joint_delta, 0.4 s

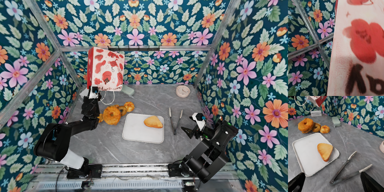R joints -52 72 50 -85 -70 -108, 216 -320 214, 66 67 -35, 71 -71 -1, 92. L joints -12 90 38 70 -30 34, 438 291 299, 92 30 25, 38 -82 -42, 5. Camera -115 -55 884, 63 -1 -77, -1 -100 0

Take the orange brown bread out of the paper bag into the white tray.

R500500500500500500501 L566361470246536625495
